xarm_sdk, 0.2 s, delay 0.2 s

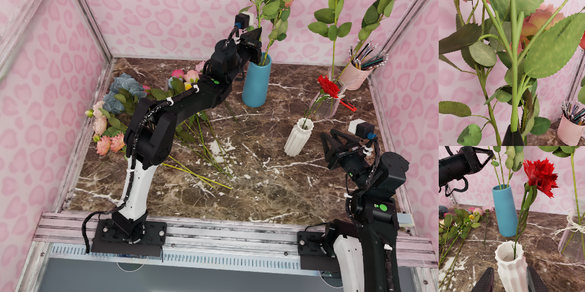R 257 -253 234, 89 44 -15, 42 -90 -14, 32. L 555 -48 321, 85 -51 15, -53 -84 12, 0. Camera -122 28 871, 46 3 -89, 6 -100 0
right.set_servo_cartesian([256.5, -253.1, 233.9, -137.0, -78.6, -17.3])
right.set_gripper_position(301)
left.set_servo_cartesian([554.6, -48.1, 321.1, 38.8, -79.1, 109.6])
left.set_gripper_position(0)

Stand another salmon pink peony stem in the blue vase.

right.set_servo_cartesian([256.8, -253.3, 233.7, -137.0, -78.5, -17.4])
right.set_gripper_position(297)
left.set_servo_cartesian([560.4, -52.1, 297.0, 44.0, -78.7, 103.0])
